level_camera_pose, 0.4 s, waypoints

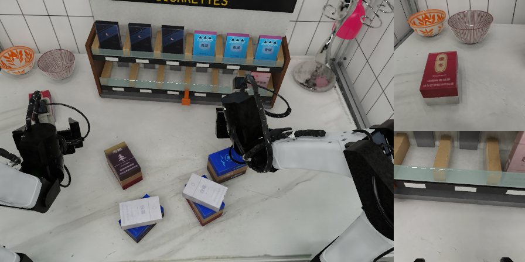R 124 627 527, -3 51 86, 100 -2 5, 53. L -332 640 479, -32 29 90, 95 10 31, 92. Camera 742, 4 80 59, 100 -5 0
R531657382497551586600498505053 L417660370468529590595510531092

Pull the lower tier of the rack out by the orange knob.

R504664396503559581600501495052
